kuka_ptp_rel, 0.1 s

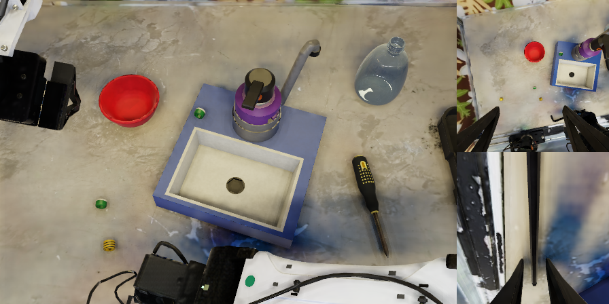R joints 73 105 65 -49 0 -26, 90 3 17, 0 1 -100, 99 17 0, 32. L joints -18 82 99 -81 -3 -6, 296 219 289, 43 -9 -90, -20 -98 0, 94. Camera 4 0 696, 48 0 -88, 0 -100 0

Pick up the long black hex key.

R: GRIP(0.0)
